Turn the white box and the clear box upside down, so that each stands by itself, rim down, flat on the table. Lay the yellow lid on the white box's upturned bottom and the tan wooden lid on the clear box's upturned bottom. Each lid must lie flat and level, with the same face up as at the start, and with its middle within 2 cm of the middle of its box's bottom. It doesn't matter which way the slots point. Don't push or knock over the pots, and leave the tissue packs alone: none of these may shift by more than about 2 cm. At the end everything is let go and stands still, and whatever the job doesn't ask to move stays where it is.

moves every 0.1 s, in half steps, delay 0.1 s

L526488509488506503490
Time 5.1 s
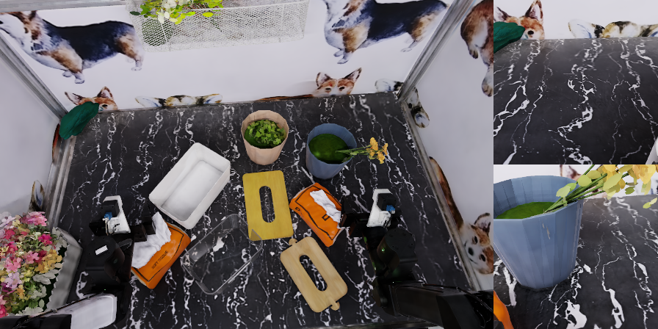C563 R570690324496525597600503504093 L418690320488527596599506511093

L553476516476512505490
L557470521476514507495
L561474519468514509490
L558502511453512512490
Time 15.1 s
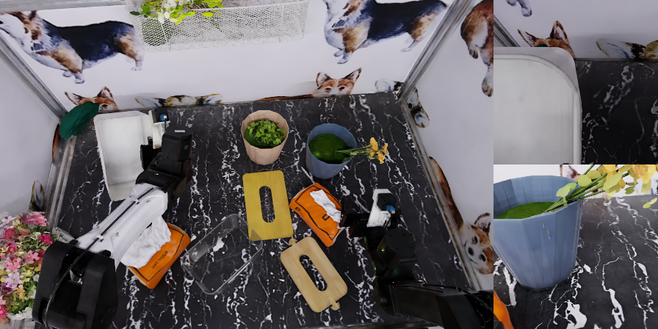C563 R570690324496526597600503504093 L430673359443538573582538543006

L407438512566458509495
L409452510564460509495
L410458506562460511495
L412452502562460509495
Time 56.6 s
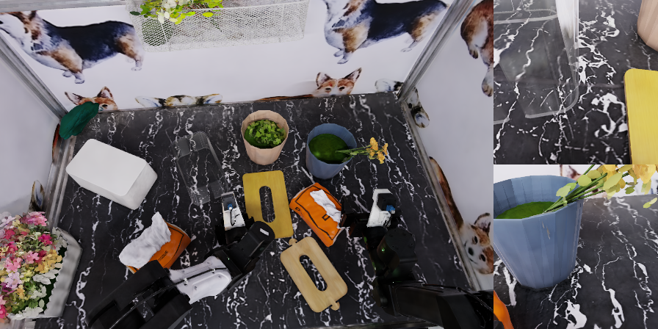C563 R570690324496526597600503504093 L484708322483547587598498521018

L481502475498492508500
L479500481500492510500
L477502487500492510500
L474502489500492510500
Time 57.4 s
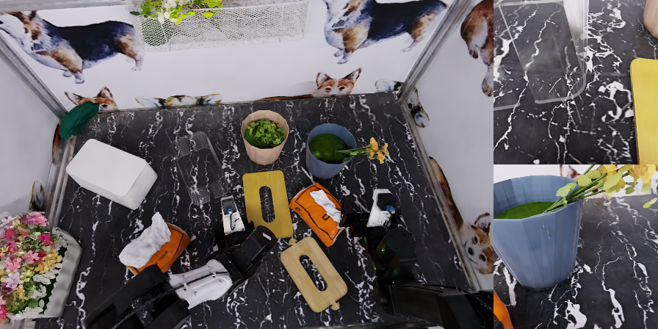C563 R570690324496526597600503504093 L483708319480548586597500523018

L494498498
hold
hold
hold
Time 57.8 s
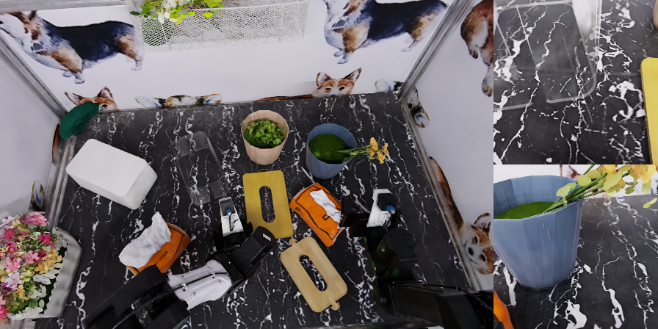C563 R570690324496526597600503504093 L481708319477547585597503524018

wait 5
L504484496
L507468488
L507430486
L505402488
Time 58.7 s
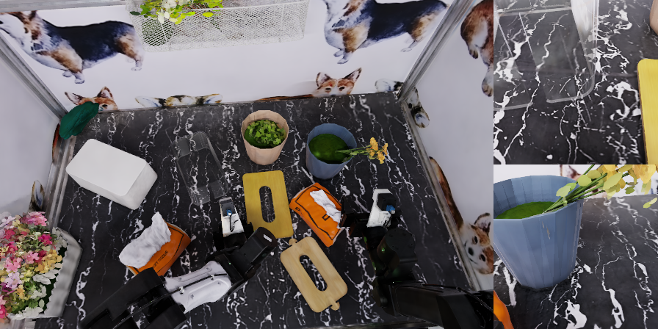C563 R570690324496526597600503504093 L482705317478547585597502524018

L526428497492502500516
L546472502484506501516
L562522501472510503524
L568556497462514506516
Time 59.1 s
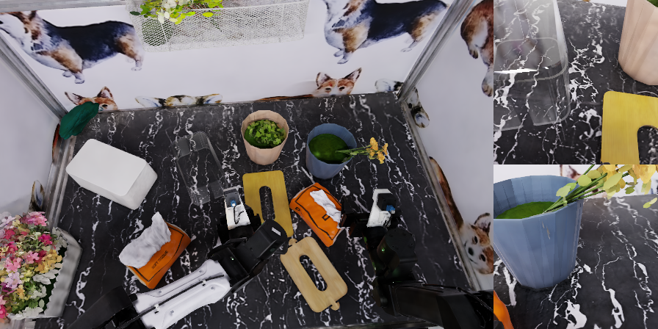C563 R570690324496526597600503504093 L490689319483548586598496522041

L568568495460516506523
L560564495462516506516
L550556492466514504509
L542552492470512505512
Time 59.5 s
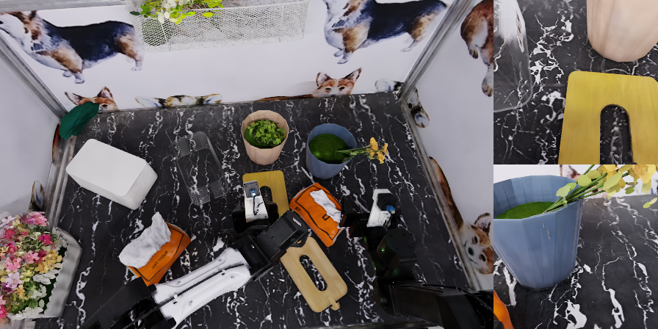C563 R570690324496526597600503504093 L501693320488559580599499515064

L534550492474510505511
L528548491476508505506
L524546493480506503500
L522544495482506503500
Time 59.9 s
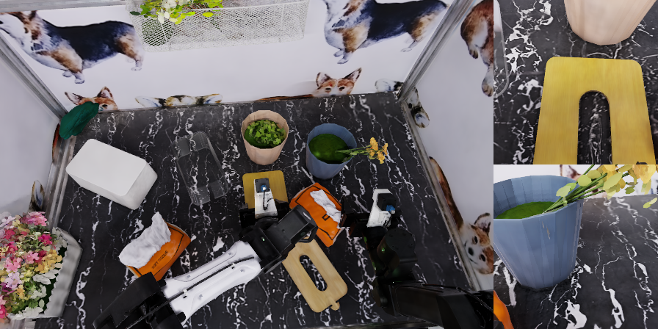C563 R570690324496526597600503504093 L505695320491565576599499512075

L520542495484506503500
L520542495484506503500
L522540495484506503500
L516538495486504503500
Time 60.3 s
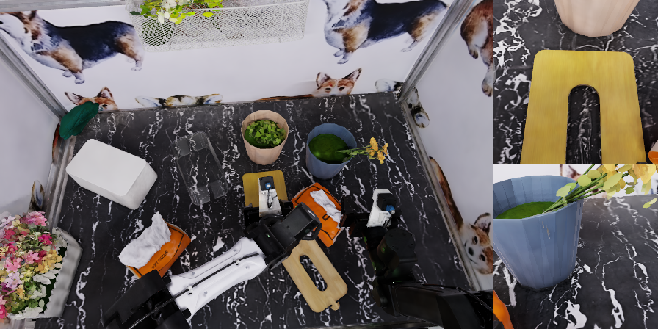C563 R570690324496526597600503504093 L508696320493568573599499510075

L510536494488504503500
L504538494490502504500
L504536496492502504500
L504534496492502504500
